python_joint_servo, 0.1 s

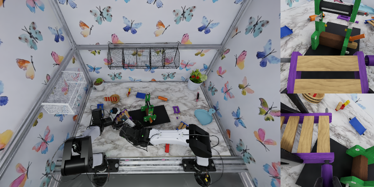R joints 76 111 80 -21 49 13, 235 119 142, 82 21 -53, 47 -77 43, 13. L joints 6 76 25 9 63 33, 280 189 118, 44 -84 -32, -87 -49 9, 83. Camera -117 68 881, 63 0 -78, -1 -100 0
right.servo_j([1.323, 1.944, 1.405, -0.371, 0.850, 0.232])
right.gripper.move(0.013)
left.servo_j([0.109, 1.327, 0.434, 0.153, 1.092, 0.583])
left.gripper.move(0.083)

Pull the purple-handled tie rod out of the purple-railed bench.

right.servo_j([1.331, 1.927, 1.387, -0.390, 0.846, 0.249])
right.gripper.move(0.000)
left.servo_j([0.108, 1.324, 0.434, 0.150, 1.091, 0.583])
left.gripper.move(0.042)
